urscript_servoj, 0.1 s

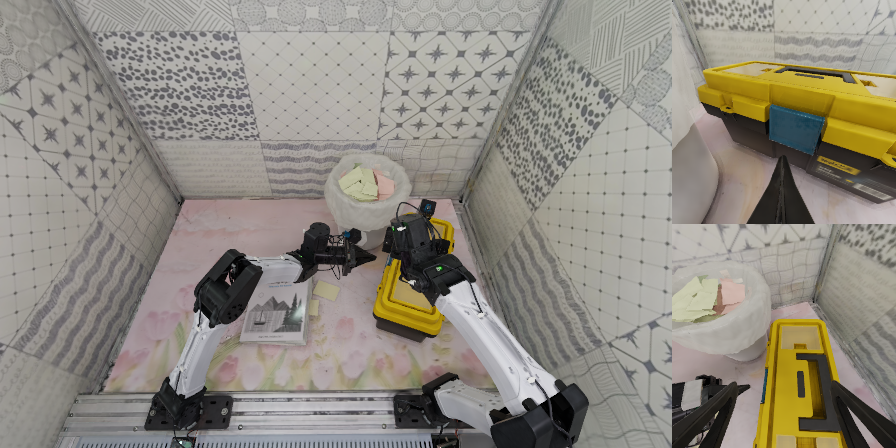R joints 24 66 67 -41 33 26, 334 -260 284, 79 -25 -55, -32 -95 -2, 93. L joints -37 134 87 33 47 11, 379 -169 126, 2 -99 -16, -100 -3 3, 0. Camera -113 -58 887, 63 0 -77, -1 -100 0
servoj([0.4263, 1.1590, 1.1645, -0.7074, 0.5818, 0.4600]) # right
rq_move(3) # right
servoj([-0.6446, 2.3384, 1.5180, 0.5690, 0.8156, 0.1995]) # left
rq_move(255) # left

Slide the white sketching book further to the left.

servoj([0.4292, 1.1583, 1.1487, -0.7422, 0.5999, 0.4591]) # right
rq_move(0) # right
servoj([-0.6450, 2.3311, 1.5182, 0.5721, 0.8132, 0.1970]) # left
